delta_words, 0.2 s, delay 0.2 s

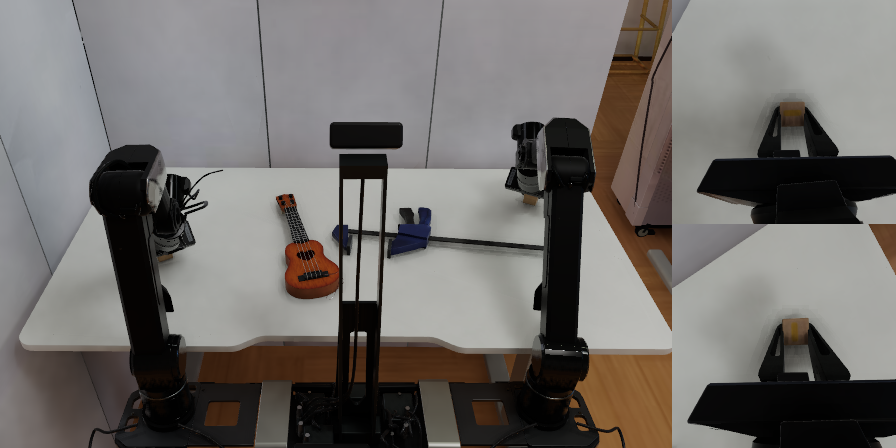R 459 799 1175, 31 76 57, 88 0 -48, 29. L -358 803 973, -32 76 56, 87 0 49, 30. Camera 822, 0 60 80, 100 0 0

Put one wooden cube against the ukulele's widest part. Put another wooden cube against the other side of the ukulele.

R left 31 up 58 near 9 tipnear 2 ccw 7 tipright 1 close 29 L right 14 up 53 near 8 tipnear 2 cw 4 close 30
